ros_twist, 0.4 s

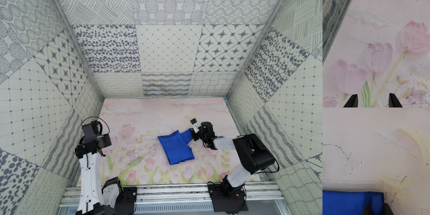R 381 -176 37, 70 31 -64, 48 -87 10, 11. L 244 395 187, 53 20 -82, 35 -94 -1, 35. Camera -97 77 890, 64 -3 -77, -3 -100 1

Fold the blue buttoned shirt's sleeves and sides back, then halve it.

right_twist: {linear: {x: -0.007, y: -0.137, z: 0.221}, angular: {x: -0.53, y: -0.52, z: -0.23}}
right_gripper: {position: 0.000}
left_twist: {linear: {x: 0.000, y: 0.000, z: 0.000}, angular: {x: 0.00, y: 0.00, z: 0.00}}
left_gripper: {position: 0.035}
